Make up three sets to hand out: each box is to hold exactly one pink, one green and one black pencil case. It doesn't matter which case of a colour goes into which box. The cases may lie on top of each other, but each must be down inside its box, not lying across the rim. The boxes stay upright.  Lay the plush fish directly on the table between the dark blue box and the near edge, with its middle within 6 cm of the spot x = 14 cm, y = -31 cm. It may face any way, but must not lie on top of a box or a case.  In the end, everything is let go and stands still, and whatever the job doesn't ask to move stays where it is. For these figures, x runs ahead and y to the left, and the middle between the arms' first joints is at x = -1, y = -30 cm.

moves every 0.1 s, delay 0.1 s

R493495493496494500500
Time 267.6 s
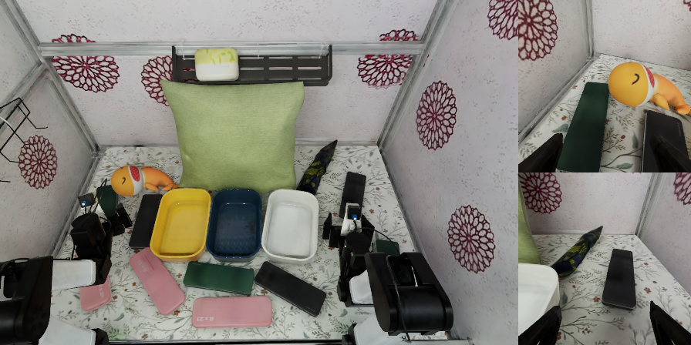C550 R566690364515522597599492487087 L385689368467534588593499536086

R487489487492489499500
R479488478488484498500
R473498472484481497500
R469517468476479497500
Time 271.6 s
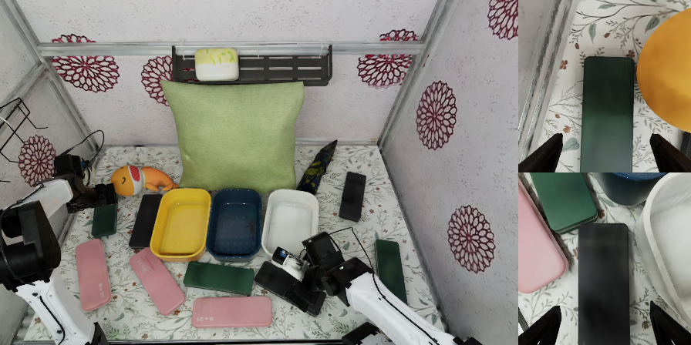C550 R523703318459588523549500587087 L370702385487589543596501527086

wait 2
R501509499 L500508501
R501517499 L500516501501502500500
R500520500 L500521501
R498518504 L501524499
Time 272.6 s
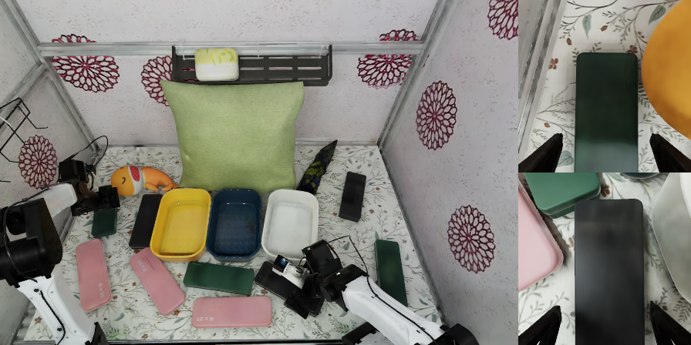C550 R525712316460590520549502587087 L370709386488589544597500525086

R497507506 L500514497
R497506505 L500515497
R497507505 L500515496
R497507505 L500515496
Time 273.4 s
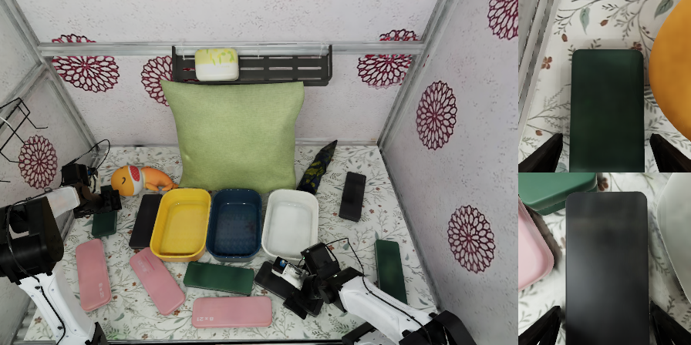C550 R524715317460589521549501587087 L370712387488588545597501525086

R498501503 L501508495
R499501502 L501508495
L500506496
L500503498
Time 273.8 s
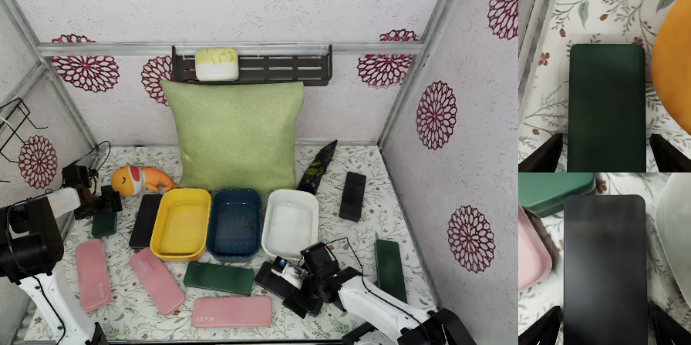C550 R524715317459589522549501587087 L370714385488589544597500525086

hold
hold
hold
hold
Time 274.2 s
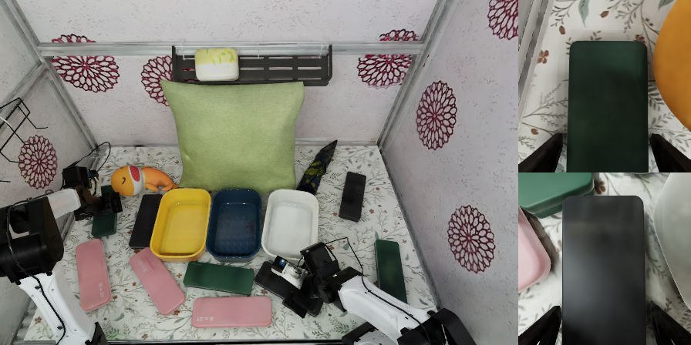C550 R524715318460589523549500587087 L370714385488589545597500525086

R500501500500500500460 L500501499499500500460
R500501500500500500460 L500501499499500500460
R500500500500500500460 L500501499499500500460
R500500500499500500460 L500500499500500500460
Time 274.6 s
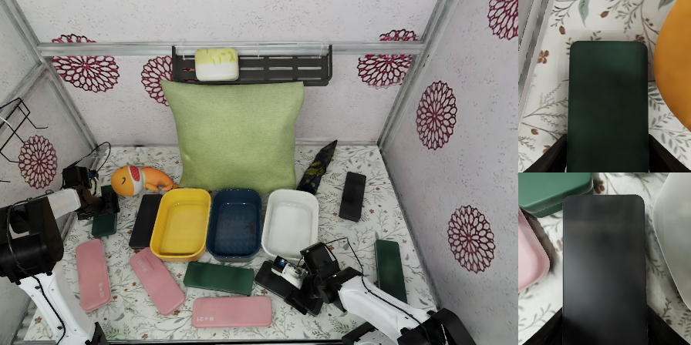C550 R524715318460589523549500587070 L370714385488589545597500525070

R500498500499500500460 L500499499500500500460
R500497500 L500497499
R497488494 L491488499
R494478489 L482479499
R494466490 L481460499
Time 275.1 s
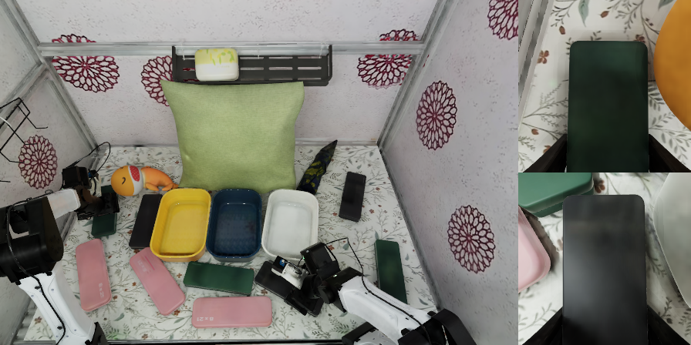C550 R524715317460589522549501587070 L369714385489589544597500525070

R495456495 L484442502
R498453498 L494426505
R500455496 L501415504503502501490
R502459493 L504422501503501501490
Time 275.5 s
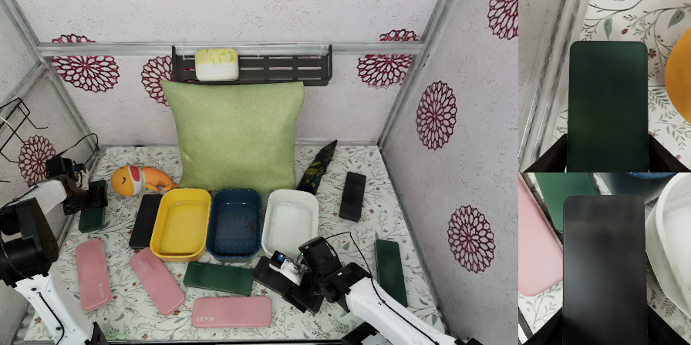C550 R522702316459588524549499587070 L363704385488590542596500526070

R503461493 L505436498
R503470493 L506461494
R502477494 L506478494
R502484495 L505483496
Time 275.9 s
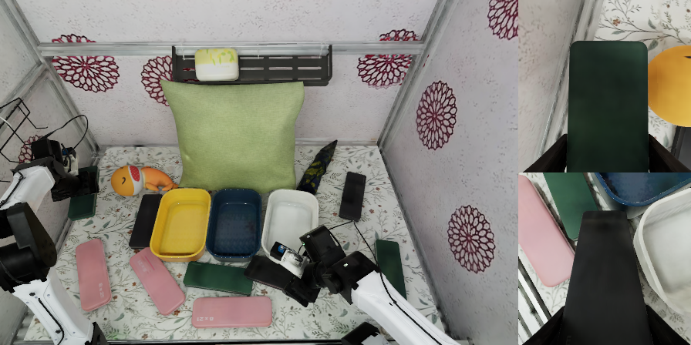C550 R522692316460589522550500587070 L363690385488590541597501526070

R501484496 L503482500503501501490
R500482498 L503482502504501501490
R499484500 L503482502504501501490
R498486501502500502490 L503482502504501501490
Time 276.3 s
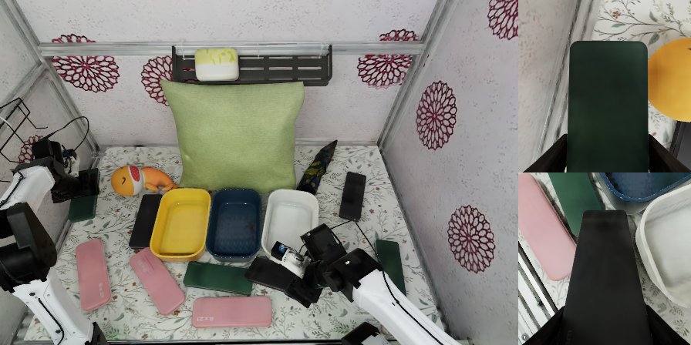C550 R523690314461590521550502587070 L363690385489591541597500526070

R498489501502500502490 L503482502504501501490
R498489502503500502490 L503482502504501501490
R498488502503500502490 L503482502504501501490
R498489502503499502490 L502482502504501501490
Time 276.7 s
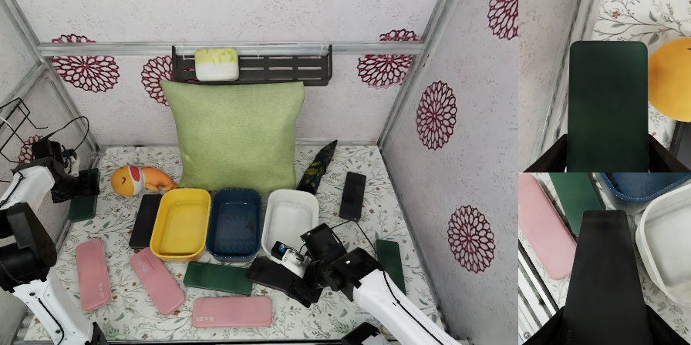C550 R523690314461590520550502587070 L363690385489591541597500526070

R498490502503499502490 L501484502504500501490
R498494501 L500489502503500501490
R499497500 L500495502
hold
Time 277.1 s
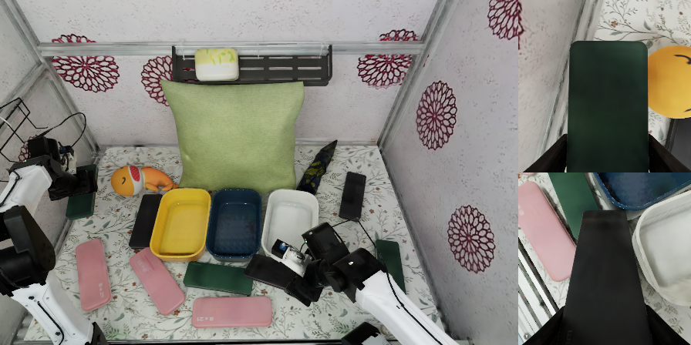C550 R522687315460589523550500587070 L364686385488589544597500526070

hold
hold
hold
hold
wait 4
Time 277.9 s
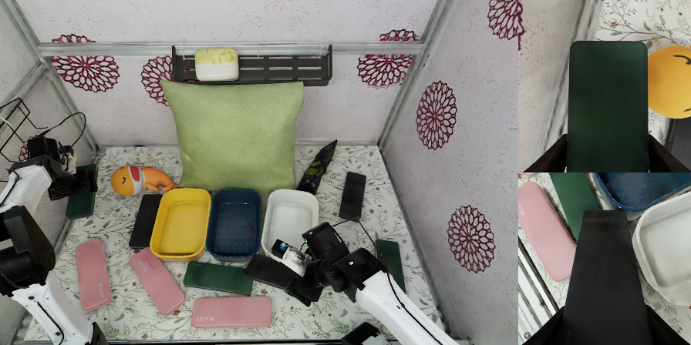C550 R522687315460589523549500587070 L364686385488589544597500526070

hold
R508500496500499501490 L511500495
R516499492501497503490 L521499488
R523501489502495504490 L528499481
R526506485501493504490 L529496477
R525514482499491503490 L525494478
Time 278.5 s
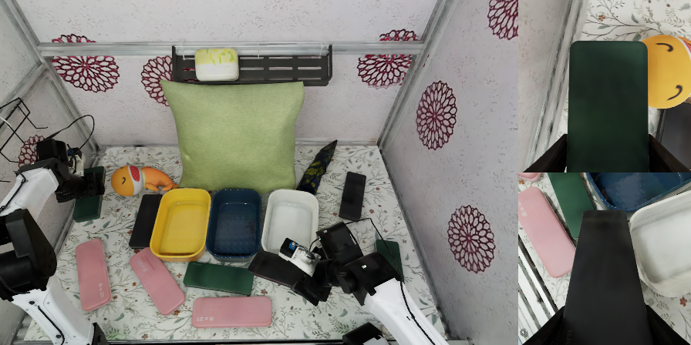C550 R529684315455585528549498587070 L373686382491589544598499522070

R523518481498490503490 L523496479501498501490
R522520483498489504490 L523499478
R522523484498488504490 L523501478499499501490
R521525486498488504490 L523501478499500501490
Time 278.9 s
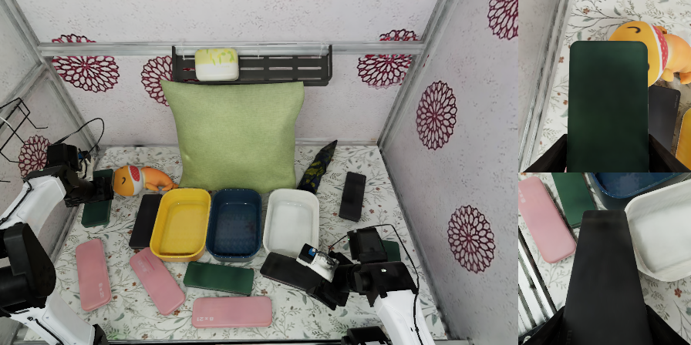C550 R537686314450582529546497589070 L382684376491589545598499520070

R520529487497487504490 L522501478
R513533486496490502490 L523501478499500501490
R506536484495492500490 L524502479499500501490
R504542482494495496490 L524503480499500501490
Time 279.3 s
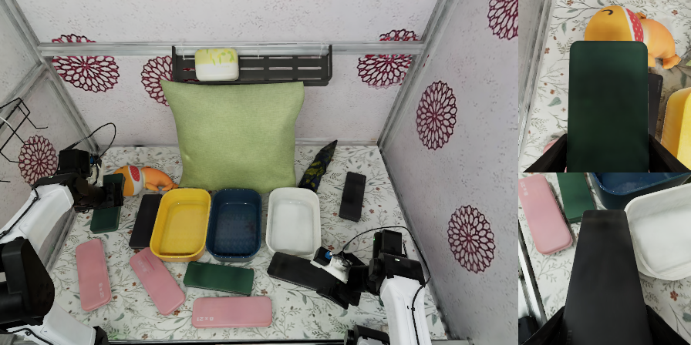C550 R542690315443578527539497592070 L390683372492588546599500517070

R502539487495497498490 L524504481498500501490
R503533492497498498490 L524504483498499501490
R505528493497499499490 L525505484498499501490
R506525493 L525506484498499501490
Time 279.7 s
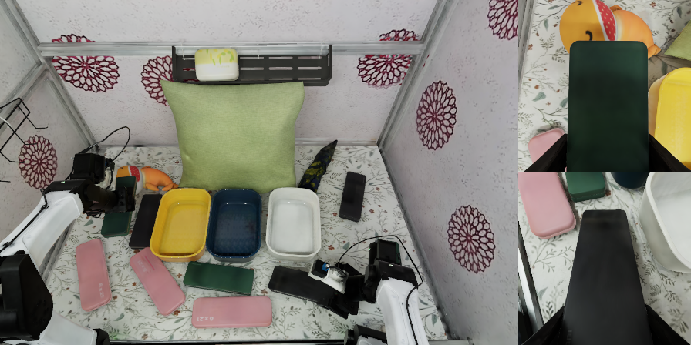C550 R543701312444580523535498594070 L402682368495588547599499512070

R506525492 L525507484498499501490
R505526490497500499490 L524507487498499501490
R506530488496500498490 L524508489497499501490
R507532487495500497490 L523508492497498501490
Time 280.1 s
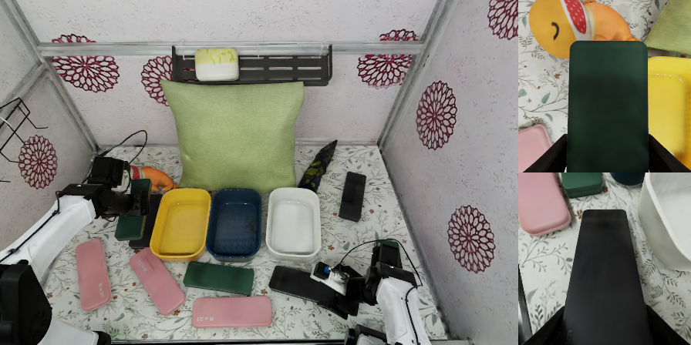C550 R543704313441577525536497593070 L412682366497588548600499508070

R508534486494500495490 L523509493497498501490
R509536486493500493490 L522510495497498502490
R510538485493500491490 L521511497497498502490
R511533484492500490490 L519511500497498502490
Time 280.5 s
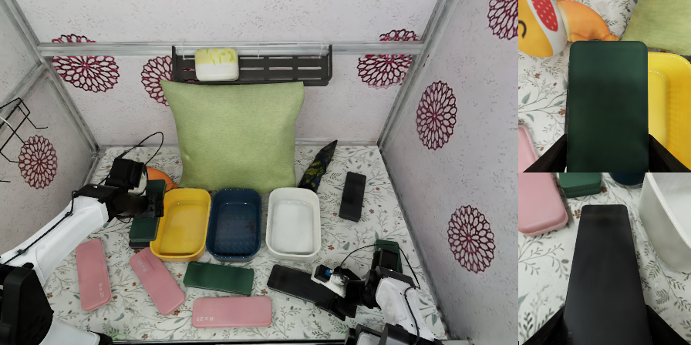C550 R543709313438573527536497593070 L424683365500588548600498503070

R511528484492500490490 L517510502497498502490
R510522483492500490517 L514508503498498502490
R510519483492500491517 L512507503498497503490
R509517482491500491516 L509508502498497503490
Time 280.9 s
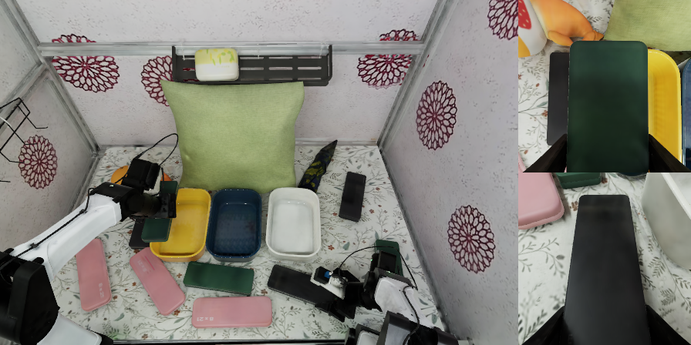C550 R545713313442577525536496593085 L431684366501588547600498501070

R503510484492500496500 L507508503498497503490
R500503485493501498500 L504509501498497503490
R499498485493501500500 L503508502498497503490
R494489487493501500500 L503507501498497503490
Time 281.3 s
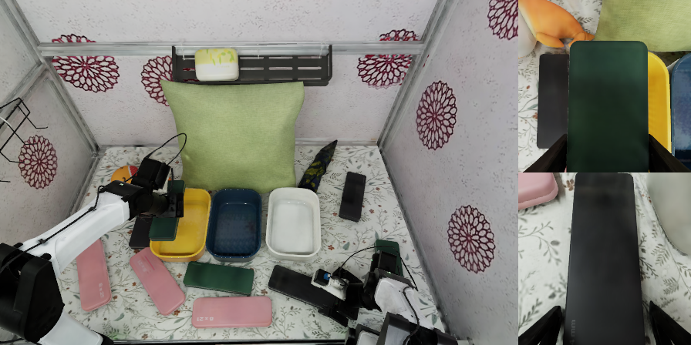C550 R546713313445580525535495593086 L435684367502588547600498500070

R490482489493501501500 L503507502498498503490
R484484490490501497500 L501508501498498503490
R480490490487502494500 L500508500498497503490
R481497489484504491500 L499508500498497503490
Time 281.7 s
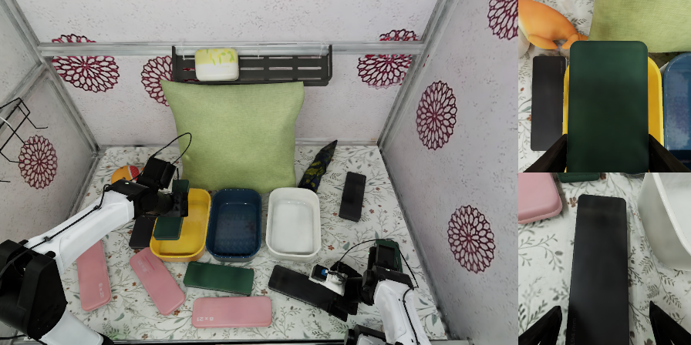C550 R542705314446581524530491595086 L438684367502588547600498499070

R488501492484509489500 L500508501498497503490
R495503494486510489500 L500508501498498503490
R498504496488511489500 L500508501498498503490
R501505497490510490500 L500508501498498503490
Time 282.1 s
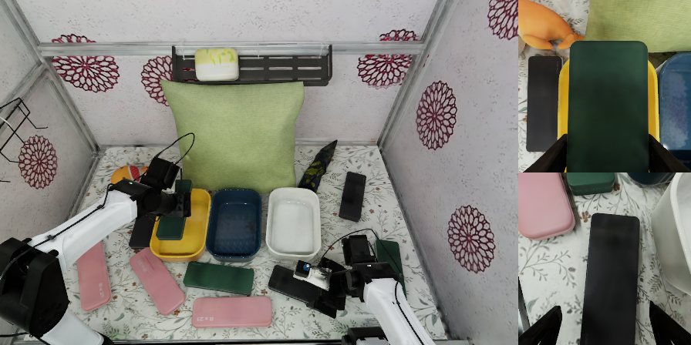C550 R536703314454587518530496595086 L440685367503588547600498498070

R500505497491508491500 L500507501498497503490
R501504497492507491500 L498507501498497503490
R501504496493506491500 L496508500498497503490
R501504497493506491500 L494508500498497504490
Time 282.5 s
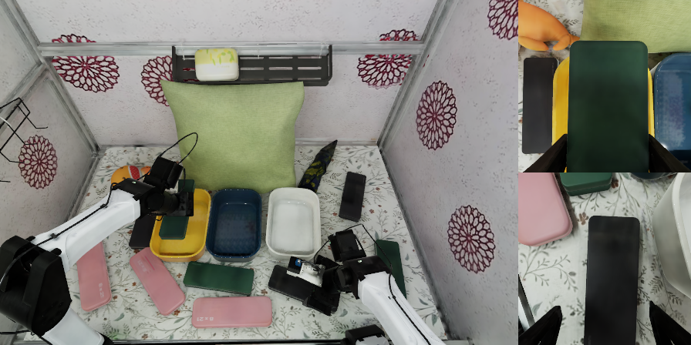C550 R534703315460590516532498595086 L442684368503588547600497498070

R501504497493505491500 L493508499498497504490
R503505496494505492500 L493508499498497504490
R505506495495505494500 L494508499498497503490
R507507494495504495500 L495508499498498503490
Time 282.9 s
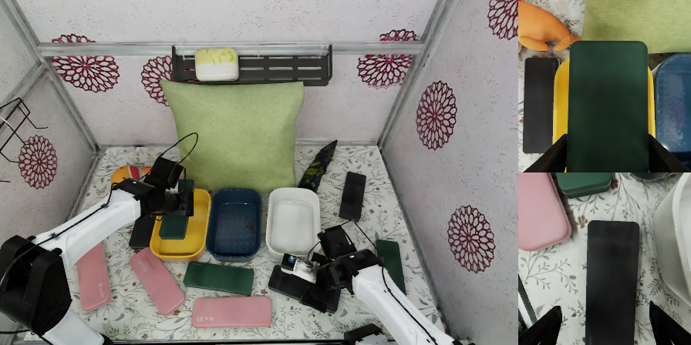C550 R532702315464592514533498594086 L441685368502588547600499499070

R507507494495504496500 L496506499498498502490
R506506494496503496500 L497503498
R505506494496503497500 L498501499
R504505495497502497500
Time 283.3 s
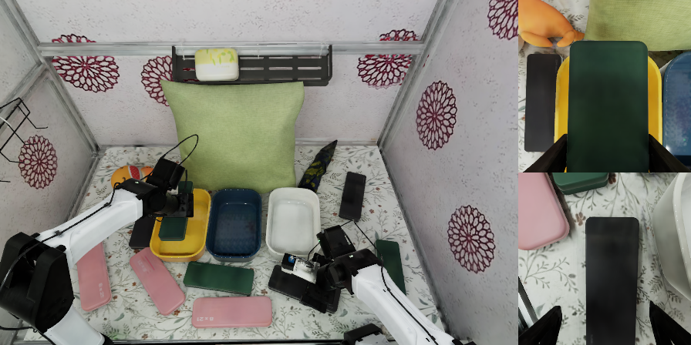C550 R533703315466593514535499594086 L440687368499589545600500501070

R503504496497501498500
R502503496
R501502497
hold
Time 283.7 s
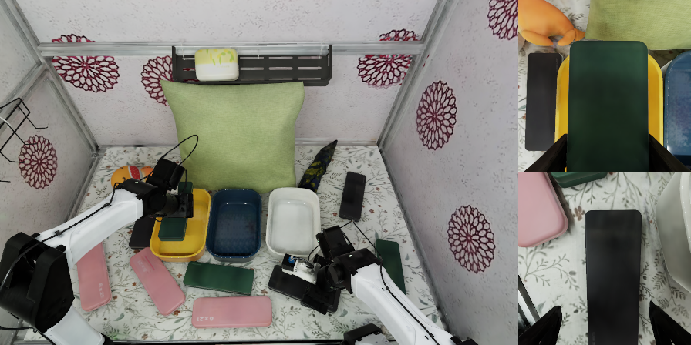C550 R534703314468594512536500593086 L440687368499589545600501501070

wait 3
R500508505
R501515510500499500500
R501516510
R500515508
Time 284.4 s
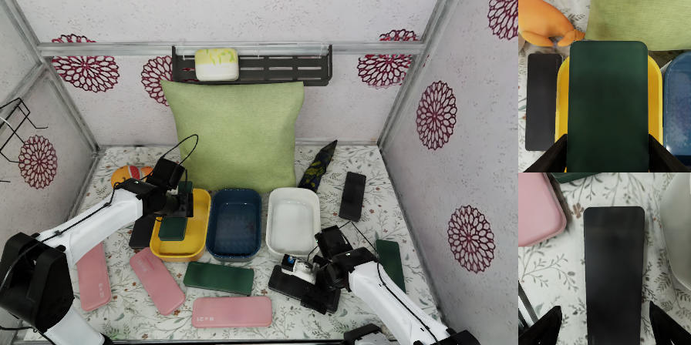C550 R534706315469595509536503593086 L440686368499589545600501501070

R500513508504498501500
R500513506503499501500
R501513505
R500511505
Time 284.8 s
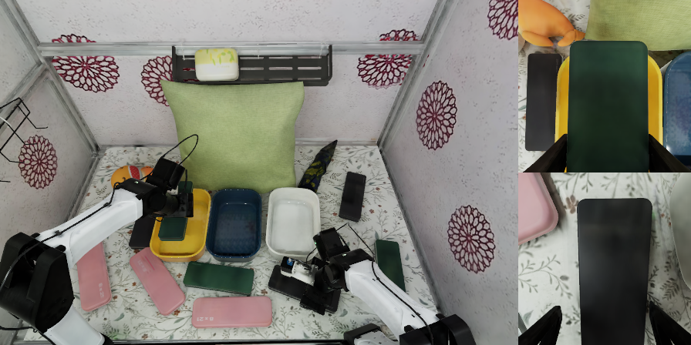C550 R534710315469595509535503594086 L440686368499589545600501501070

R501510505
R501509504
R501509504
R501509504
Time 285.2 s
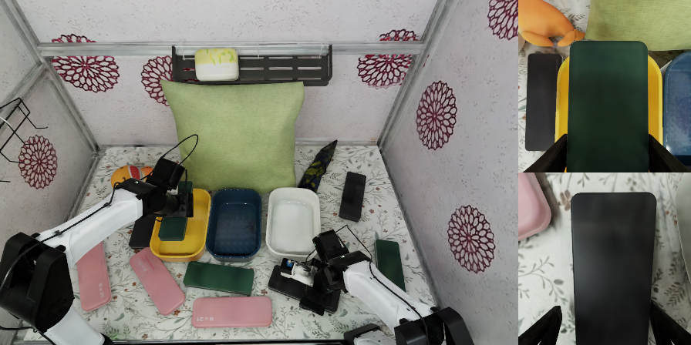C550 R534713316469595510535502594086 L440686368499589545600501501070

R501509503
R501507503
R501504503
R501502503
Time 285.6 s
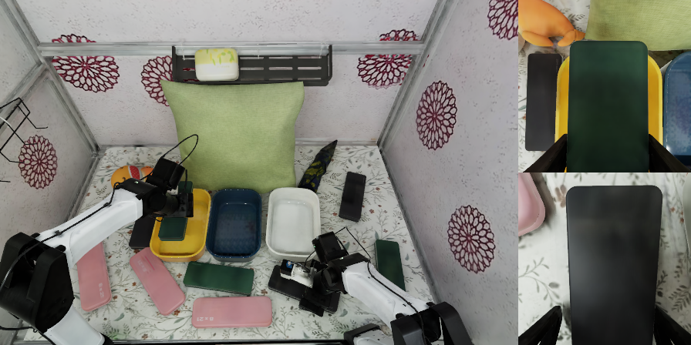C550 R534715316469594510535502594086 L440686368499589545600501501070

R501502503
R501502502
R501502502
R501502501
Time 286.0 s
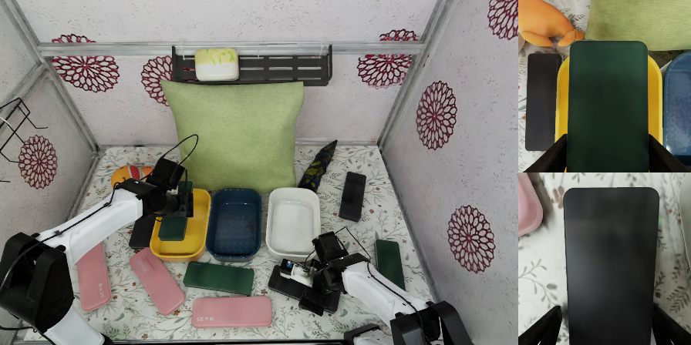C550 R533715316468594510535501594086 L440686368499589545600501501070

hold
hold
hold
hold
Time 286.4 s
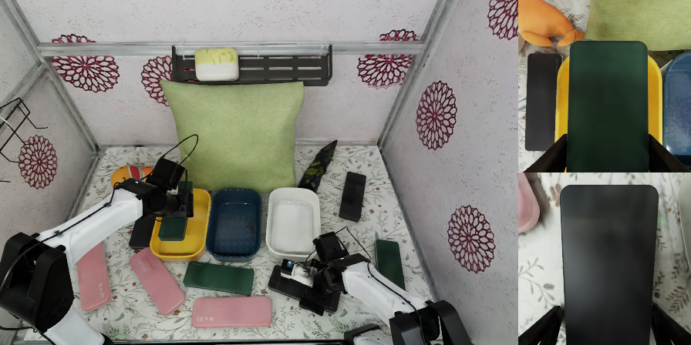C550 R534716317468594511535501594086 L440686368499589545600501501070

R500500499500500501460 L501505498
R500501499500500501460 L502510497499501500490
R499500499500500501460 L502521497
R499500499500500501460 L501532497
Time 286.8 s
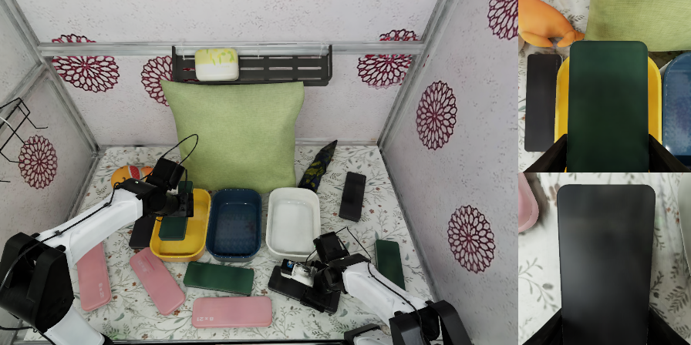C550 R534716317468594511535501594070 L441687368500589546600500501070

R499498499500500500460 L500541496
R499497499 L500542497
R499486499 L501539499
R499475499 L502536501
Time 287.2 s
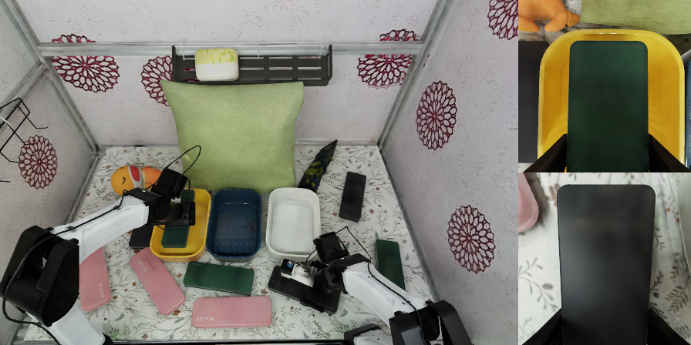C550 R534715317468594511535501594070 L440699367499590543600501501070

R499462501 L502536501
R498454503 L502536501
R499453501 L501532500
R500455497 L501526500
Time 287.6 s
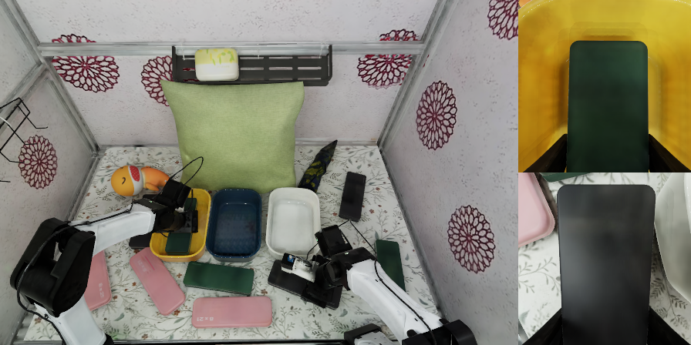C550 R533706318468594513535499594070 L440709367499590543600501500070

R501458494497500500490 L501519500
R501460493497500500490 L501516500
R501465494 L500513498
R500469494 L499511496
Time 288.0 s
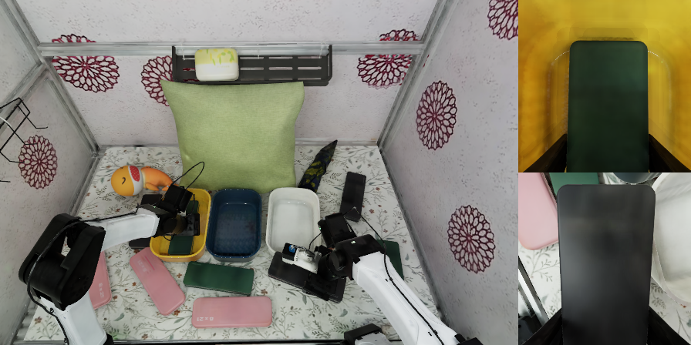C550 R534693318468594512535500594070 L441714368500589545600500501070

R500478495 L498508494499500501517
R500485496 L498506493499500501517
R500490497 L498505493498500502516
R499490500 L498503493
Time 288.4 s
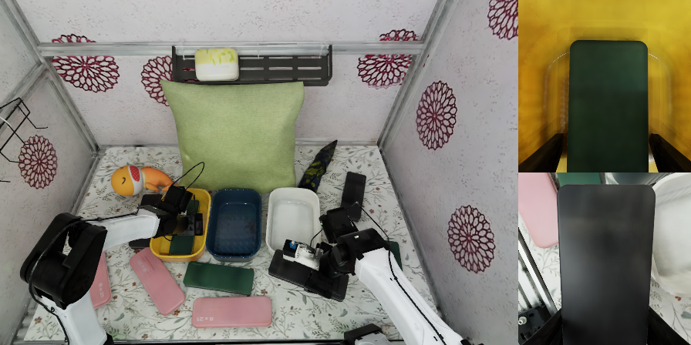C550 R534690317469594510535502594070 L441714369500589546600499500086

R499490502 L498497494
R498490502 L497491494
R498491502 L497476495
R499494501 L498460496499498501500
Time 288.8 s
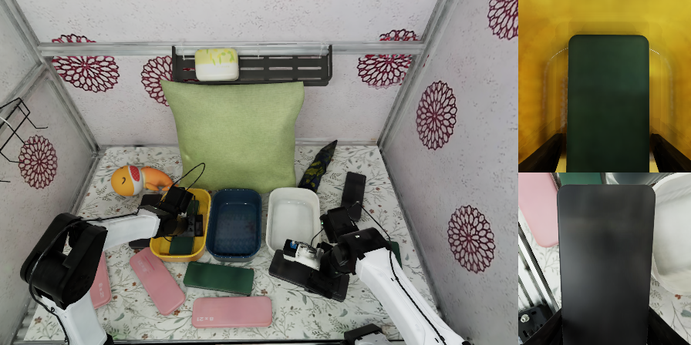C550 R534688317468594511535501594070 L441714367499590543600501500086

R499497501 L499461498
L499455498501493500500
L496457494498489501500
L495460492496488501500
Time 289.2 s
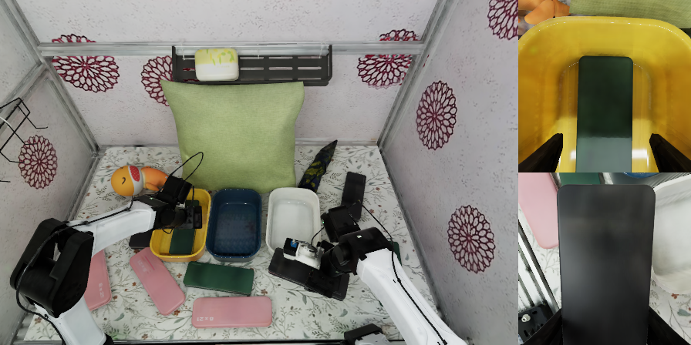C550 R534687317468594512535500594070 L442702369499590544600499504086

L490464480497486501500
L484471467496485502500
L480480455496484502500
L478487451496483503500
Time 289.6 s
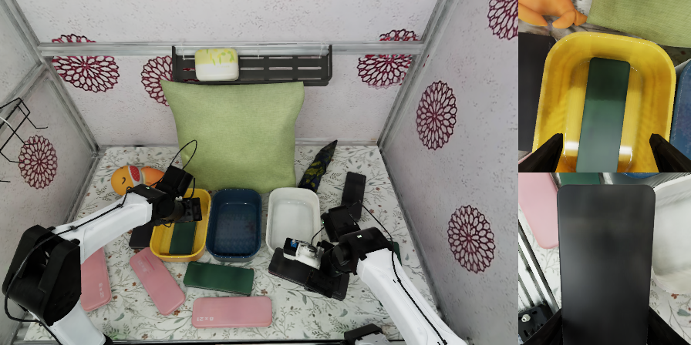C550 R534687317468594512535500594070 L441692364496590543599498515086

L476494448495483503500
L476497449495482503500
L476498451496482502500
L476498451496482502500
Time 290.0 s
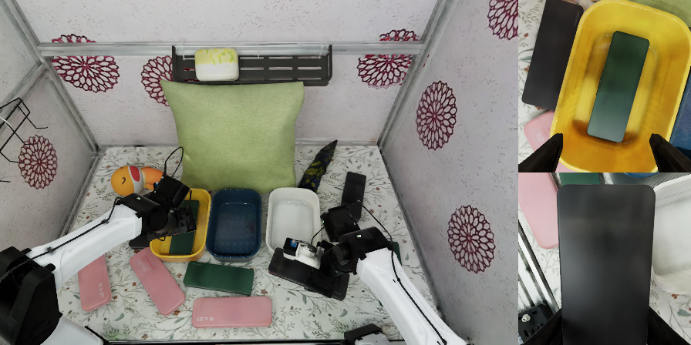C550 R534687317468594511535501594070 L437690351490592538596498529086

L476498451496482502500
L477499451496482502500
L477502450496482503500
L477505450496483503500
